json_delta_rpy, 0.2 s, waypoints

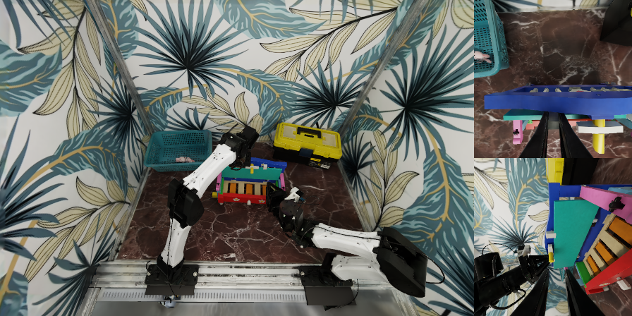R 296 -81 202, 95 27 -17, -17 -3 -99, 26. L 412 49 210, 42 -2 -91, -5 -100 0, 16. Camera -114 68 893, 63 -1 -78, 0 -100 2

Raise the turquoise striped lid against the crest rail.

{"right": {"position": {"x": 23.9, "y": 15.1, "z": 8.9}, "rotation": {"roll": 1.9, "pitch": -1.4, "yaw": 0.5}, "grip": 0.29}, "left": {"position": {"x": 1.9, "y": 0.0, "z": -1.1}, "rotation": {"roll": 0.1, "pitch": 0.8, "yaw": -0.4}, "grip": 0.14}}
